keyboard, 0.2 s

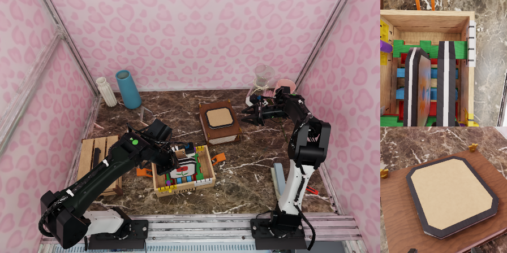R 233 799 589, -87 46 19, 21 0 98, 43. L -63 740 323, 48 88 9, 19 -1 -98, 12. Camera 940, -2 83 55, 100 2 0

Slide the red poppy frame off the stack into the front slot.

L> d1 f6 w1 k1 j1 x12
